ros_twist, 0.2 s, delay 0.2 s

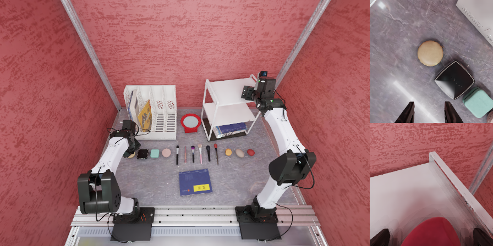R 539 -325 364, 89 -19 -40, -21 -98 0, 88. L 300 361 127, 24 25 -94, 72 -69 0, 32. Camera -110 58 884, 63 -1 -78, -1 -100 0

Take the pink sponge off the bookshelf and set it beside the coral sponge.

right_twist: {linear: {x: 0.002, y: -0.001, z: 0.003}, angular: {x: 0.00, y: 0.04, z: 0.00}}
right_gripper: {position: 0.046}
left_twist: {linear: {x: 0.000, y: 0.000, z: 0.000}, angular: {x: 0.00, y: 0.00, z: 0.00}}
left_gripper: {position: 0.032}
